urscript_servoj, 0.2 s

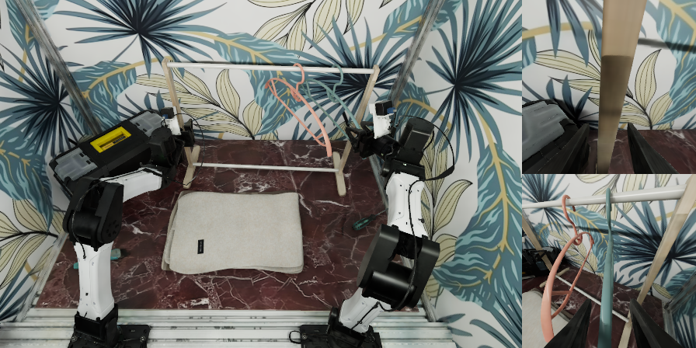R joints -23 91 79 -2 -50 -11, 475 -369 338, 88 45 -18, 46 -89 0, 48. L joints -15 123 85 37 -11 -5, 621 174 226, 100 -7 -2, -7 -99 9, 50. Camera -144 -86 884, 63 -1 -77, 0 -100 1
servoj([-0.4092, 1.5879, 1.3807, -0.0347, -0.8680, -0.1919]) # right
rq_move(117) # right
servoj([-0.2585, 2.1436, 1.4811, 0.6544, -0.1938, -0.0864]) # left
rq_move(112) # left

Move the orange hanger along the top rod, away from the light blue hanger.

servoj([-0.4321, 1.5651, 1.3635, -0.0511, -0.8907, -0.1973]) # right
rq_move(94) # right
servoj([-0.2570, 2.1073, 1.4309, 0.6841, -0.2045, -0.0027]) # left
rq_move(93) # left
